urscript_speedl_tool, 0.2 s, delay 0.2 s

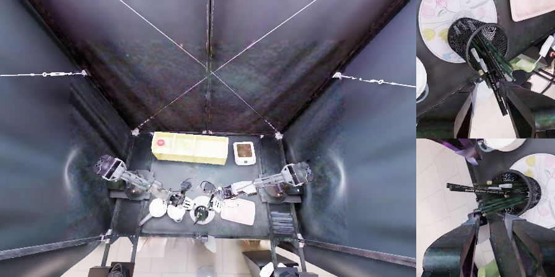R 18 1022 67, -59 75 -30, 28 53 80, 23. L -80 1049 64, 46 88 -15, 84 -48 -26, 23. Camera 1248, 2 90 44, 100 -2 0

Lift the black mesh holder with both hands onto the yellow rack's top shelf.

speedl(in_tool([-0.005, -0.008, -0.010, -0.24, 0.06, 0.65]), a=5) # right
rq_move(152) # right
speedl(in_tool([0.002, -0.050, 0.091, -0.01, 0.01, 0.00]), a=5) # left
rq_move(155) # left
